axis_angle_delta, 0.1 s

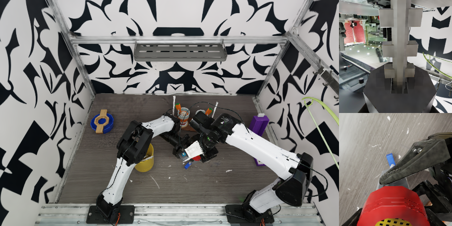R 203 -75 191, 12 18 -98, 86 47 19, 64. L 208 -66 154, -64 -77 -8, 77 -64 0, 48. Camera -151 59 883, 64 -1 -77, -1 -100 1

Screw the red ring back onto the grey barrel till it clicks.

right position: -0.2 -0.1 0.1; rotation: 0.13 0.18 -0.97 21.5; gripper: 5.2
left position: 0.1 -0.1 0.3; rotation: -0.79 0.43 0.44 1.0; gripper: 0.5
